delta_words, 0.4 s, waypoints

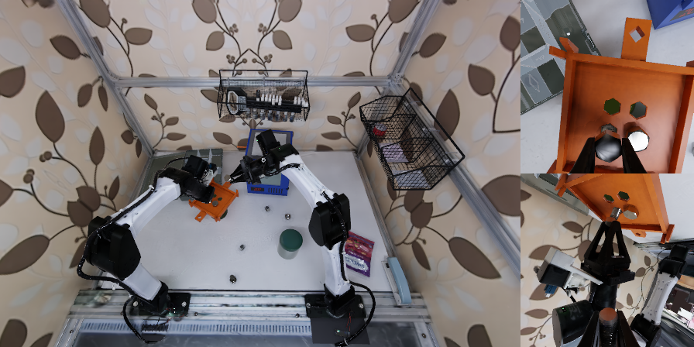R -109 638 487, -89 44 -14, 33 37 -87, 15. L -223 751 489, 13 93 34, 92 1 -39, 24. Camera 895, -1 78 63, 100 2 0

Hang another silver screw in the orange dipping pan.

R down 7 away 1 tipnear 1 tipright 1 close 15 L right 0 tipaway 0 close 24
